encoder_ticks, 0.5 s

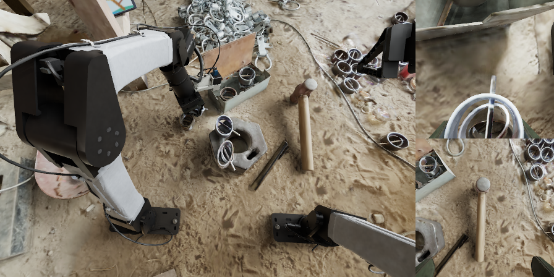R joints -13 77 98 -83 -6 -12, 280 -272 307, 49 1 -87, 2 -100 1, 92. L joints -14 112 84 -59 11 49, 354 109 55, -1 -19 -98, -89 -45 10, 62. Camera 38 26 542, 38 6 -92, 5 -100 -4
1906,2924,3161,1109,1974,1909,92,1889,3327,2999,1376,2174,2603,62

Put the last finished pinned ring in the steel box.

1906,2924,3161,1109,1974,1909,92,1886,3291,3099,1290,2175,2600,21
